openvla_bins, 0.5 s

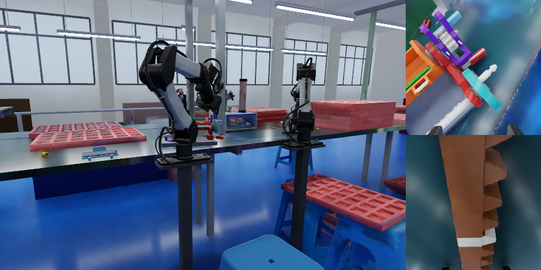R 559 -22 1603, -25 95 21, -14 18 -97, 37. L 45 -113 1198, 24 54 81, 83 32 -46, 47. Camera 288, 0 -98 -18

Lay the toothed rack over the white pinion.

129 128 128 127 128 126 0 128 128 128 128 128 128 131
